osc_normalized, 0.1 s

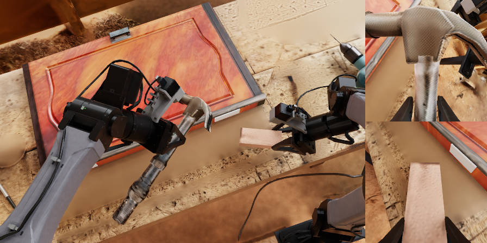R 249 -284 68, 26 70 -66, 89 -45 -12, 48. L 281 -29 211, -5 -61 -79, -77 -47 42, 33. Camera -1 -5 858, 43 -7 -90, -30 -95 -7

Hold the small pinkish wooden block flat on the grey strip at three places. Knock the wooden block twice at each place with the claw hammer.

[-0.002, -0.001, -0.015, 0.005, -0.005, 0.005, 0.91, -0.007, 0.018, -0.011, 0.023, -0.017, -0.020, 1.00]
